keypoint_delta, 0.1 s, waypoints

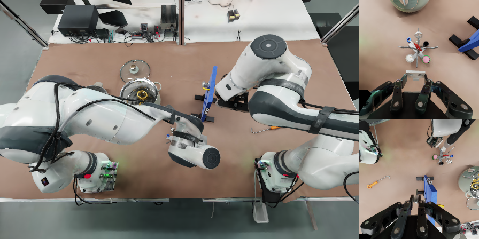R 205 589 313, 3 99 14, -98 0 20, 14. L 37 825 113, -19 96 20, 82 4 57, 53. Camera 935, -1 94 35, 100 1 0

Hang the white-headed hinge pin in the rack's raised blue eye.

R500500501485499501513499495 L514510500471498480536502526
